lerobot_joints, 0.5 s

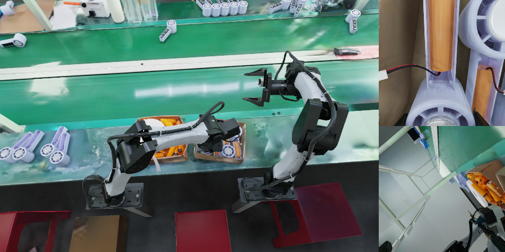R joints -14 101 79 -65 -76 39, 357 -231 238, 25 94 -23, -61 -3 -79, 91. L joints -69 121 96 -61 -10 -69, 181 -71 66, 20 0 -98, 1 -100 0, 59. Camera -151 3 899, 46 0 -89, -4 -100 -2
{"right_j1.pos": -14.3, "right_j2.pos": 101.3, "right_j3.pos": 78.7, "right_j4.pos": -64.9, "right_j5.pos": -76.5, "right_j6.pos": 38.5, "right_grip.pos": 99, "left_j1.pos": -68.7, "left_j2.pos": 121.4, "left_j3.pos": 96.3, "left_j4.pos": -61.3, "left_j5.pos": -10.1, "left_j6.pos": -69.0, "left_grip.pos": 64}

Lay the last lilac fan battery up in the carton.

{"right_j1.pos": -14.3, "right_j2.pos": 101.3, "right_j3.pos": 78.7, "right_j4.pos": -64.9, "right_j5.pos": -76.5, "right_j6.pos": 38.5, "right_grip.pos": 99, "left_j1.pos": -67.7, "left_j2.pos": 121.9, "left_j3.pos": 95.2, "left_j4.pos": -60.1, "left_j5.pos": -8.6, "left_j6.pos": -67.4, "left_grip.pos": 19}
